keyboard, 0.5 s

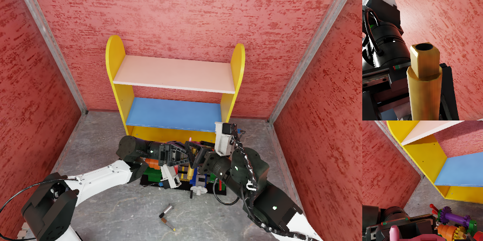R 57 471 318, -60 20 78, 72 55 41, 65. L 50 498 294, 92 -24 -30, 39 68 63, 18. Camera 882, 2 75 66, 100 -3 0

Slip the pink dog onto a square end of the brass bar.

R> a2 s2 x41 L> d1 s2 x18
